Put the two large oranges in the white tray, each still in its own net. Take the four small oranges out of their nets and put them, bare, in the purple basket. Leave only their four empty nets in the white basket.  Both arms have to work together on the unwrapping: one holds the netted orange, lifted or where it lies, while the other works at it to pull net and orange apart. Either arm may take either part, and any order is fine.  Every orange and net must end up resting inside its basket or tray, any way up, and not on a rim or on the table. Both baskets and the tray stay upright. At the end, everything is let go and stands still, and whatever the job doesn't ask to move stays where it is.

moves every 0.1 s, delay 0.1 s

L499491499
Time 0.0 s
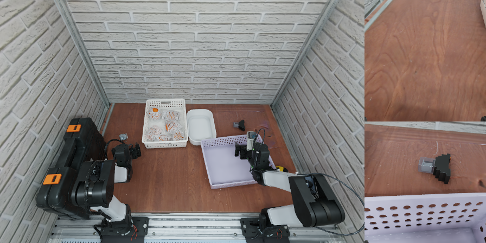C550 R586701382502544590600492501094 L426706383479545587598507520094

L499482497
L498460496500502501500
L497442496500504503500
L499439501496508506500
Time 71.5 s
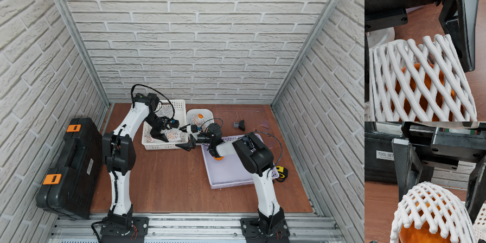C550 R491685381400497502502484599080 L483683381551585488470504405065

R492496504501502504500
R491499504500502504500
R495499504499502503500
R498498503499503502500
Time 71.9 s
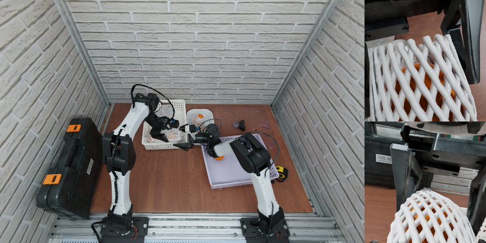C550 R488684381400495501502483599080 L483683381551585488470504405065

R500496504500503502500
R501496504500503502495
R501496503500502502495
R501497503500502501491
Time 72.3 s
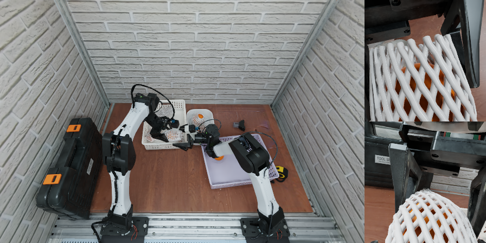C550 R488684381400494501502484599076 L483683381551585488470504405065

R501498503500502501491
R501499502500502501491
R501500501500501500491
R501501500500501500491
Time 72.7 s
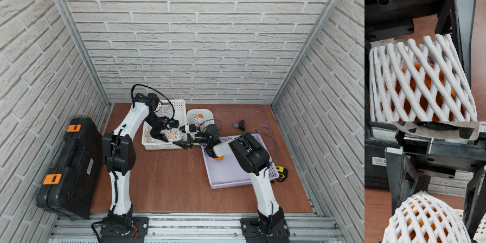C550 R488683382400493503504483598064 L483683381551585488470504405065

R500502500499500500491
R500502499499500500491
R501502500499500500491
R501502500500500499491
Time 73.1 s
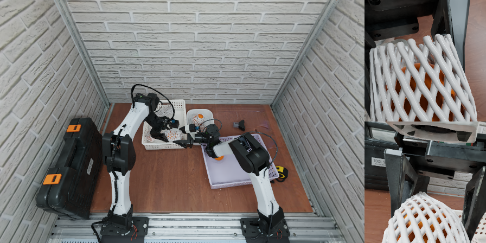C550 R488683382400493503505484599054 L483683381551585488470504405065

R501502500500500499491
R501502500500500499495
R501502500500500499495
R501502500500500499495
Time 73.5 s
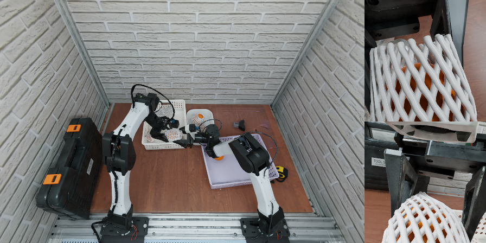C550 R488683382400493503505484599054 L483683381551585488470504405065

R501502500500500499506
hold
hold
hold
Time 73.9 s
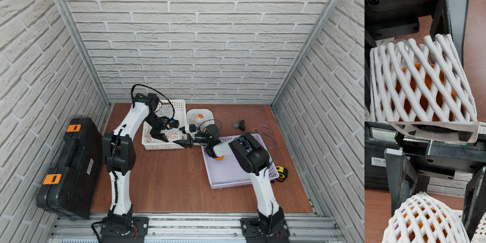C550 R488683382400493503505483598054 L483683381551585488470504405065

hold
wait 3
R503500499 L498500499
R506500499 L496500500
R512499498 L492500500
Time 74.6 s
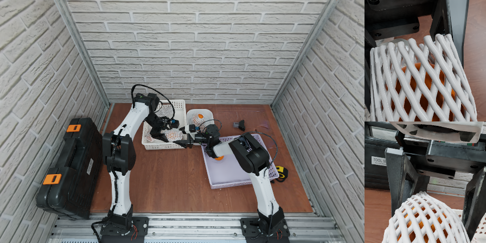C550 R488684382400493503505483598054 L483683381550586488470504405065

R518498498 L487501500
R524498499 L482501501
R528497501 L477502503
R532498502 L469503504501497502490
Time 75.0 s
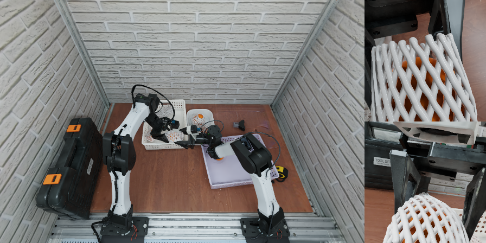C550 R491682380400493503505482598054 L484683379553583485466505406064

R535500504 L463504505501496503490
R542502505497500498500 L457505510501494506490
R547502505496501497500 L455505513502493507490
R549501502496502494500 L471504517503492506490
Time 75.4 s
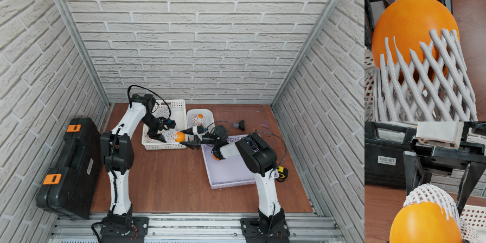C550 R500684380400495504505484599053 L478684381553584487470505405064

R543493496498501493500 L492503521505492504490
R538484491502499492500 L503503525506492504490
R537485491503499491500 L506504533507489504490
R539492491502500490500 L506506538507487504490
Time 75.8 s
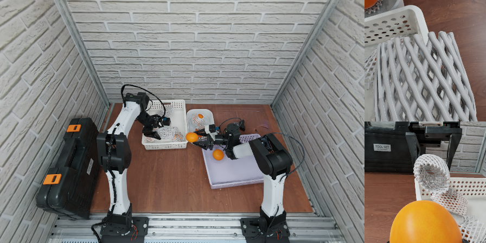C550 R516685381401504510509491599053 L473684387550586495477507403063

R543500492499500489500 L507507541508485504490
R529502492499499492500 L505506532506488503490
R529502490499498492500 L505505533506488504490
R532501490499498491500 L505504537507487504490
